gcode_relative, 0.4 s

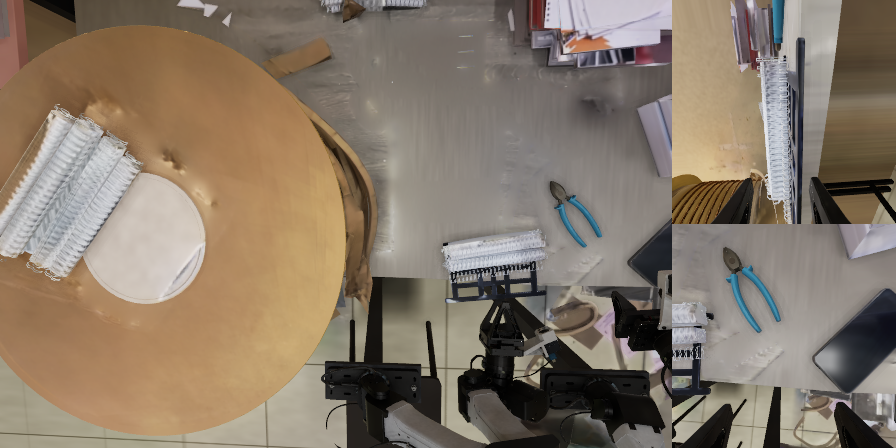R 235 -239 129, 48 4 -88, 9 -100 1, 75. L 181 -38 15, 100 -4 -6, -6 2 -100, 42. Camera 451 210 917, -11 10 -99, -1 -99 -10

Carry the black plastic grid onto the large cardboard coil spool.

T1 G91 G1 X0.4 Y0.3 Z0.1 A0.0 B0.0 C0.0 S75.9
T2 G91 G1 X0.1 Y0.3 Z-0.3 A0.0 B0.0 C0.0 S41.9
